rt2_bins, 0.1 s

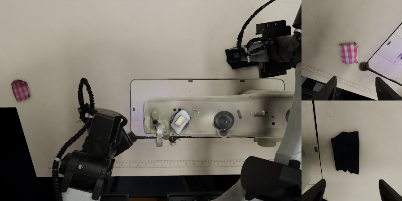R 470 -305 91, 13 0 -99, 98 15 13, 85. L 229 97 82, 2 -5 -100, 52 -85 6, 61. Camera 371 4 741, -6 -2 -100, 0 -100 2

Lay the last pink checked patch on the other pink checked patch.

0 128 128 128 128 128 128 23 128 128 125 129 129 129 86
